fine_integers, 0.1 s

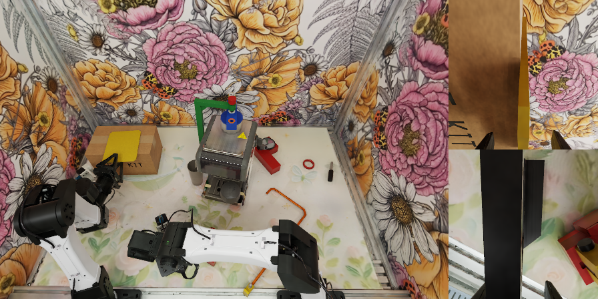R 96 89 128, 23 13 -97, 47 -88 -1, 44. L 432 355 142, 99 -16 0, 0 1 100, 49. Camera -124 -52 883, 64 1 -77, 1 -100 -1
9622,8912,12826,-29551,-7352,-3881,4381,43197,35474,14218,12758,10888,10834,4922

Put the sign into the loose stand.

9712,9433,11554,-29623,-7617,-3834,4380,43703,35154,14110,12855,10861,10734,5028
